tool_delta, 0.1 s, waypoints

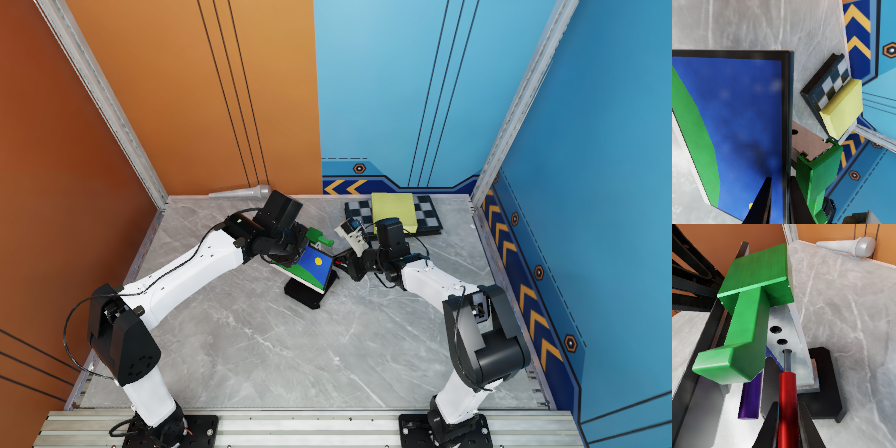R -3 739 497, -82 47 33, 50 29 82, 13. L -86 678 502, 33 80 51, 43 -60 67, 12. Camera 896, 0 77 64, 100 0 0

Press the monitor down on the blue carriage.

R507501513499500499487 L500500501502500500500
